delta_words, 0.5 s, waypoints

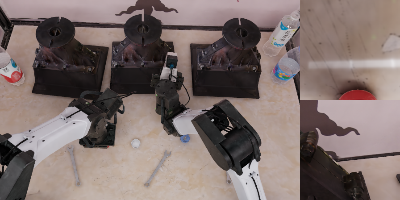R 77 777 516, 10 8 99, 99 7 -10, 8. L -138 844 253, 0 100 1, 100 0 -3, 4. Camera 873, 2 90 43, 100 -2 0

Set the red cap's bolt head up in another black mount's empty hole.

R left 2 down 12 away 4 tipnear 1 ccw 1 tipright 3 close 8 L tipaway 1 tipright 1 close 4
